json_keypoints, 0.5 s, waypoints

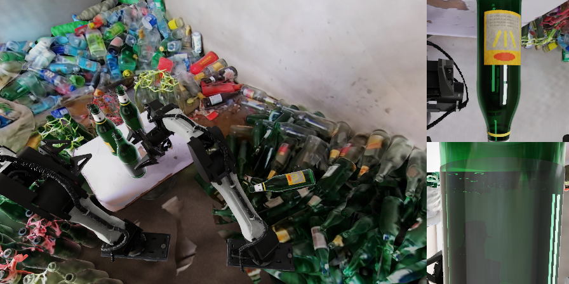R 268 258 109, -60 72 -34, -76 -64 -1, 93. L 248 413 170, 79 -43 -43, 47 88 -1, 94. Camera -116 -38 853, 53 2 -85, 7 -100 2
{"right": {"points": [340.1, 171.4, 149.5, 311.0, 294.5, 109.3, 224.4, 221.4, 107.9]}, "left": {"points": [153.5, 464.9, 222.4, 275.3, 463.2, 169.5, 221.5, 363.1, 170.9]}}

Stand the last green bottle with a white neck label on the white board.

{"right": {"points": [387.7, 60.8, 204.1, 377.4, 180.3, 146.9, 281.1, 119.6, 150.9]}, "left": {"points": [153.5, 464.9, 222.6, 275.3, 463.3, 169.7, 221.5, 363.2, 170.9]}}
